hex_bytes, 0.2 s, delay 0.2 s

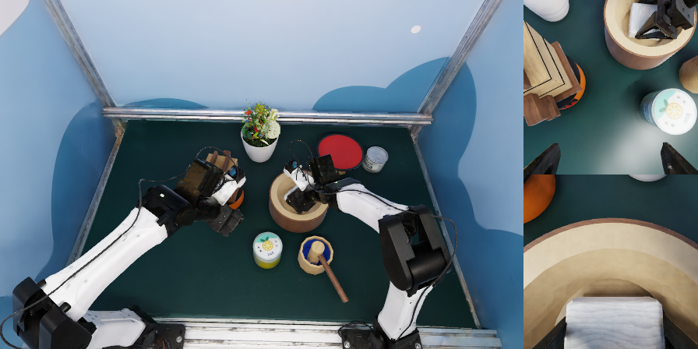R 120 838 493, -39 82 42, 73 -1 68, 74. L -85 701 366, 36 84 41, 75 0 -67, 86. Camera 901, 1 83 56, 100 -1 0

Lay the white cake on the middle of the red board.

89A7F77098117EA80BA8680080080080080080015B
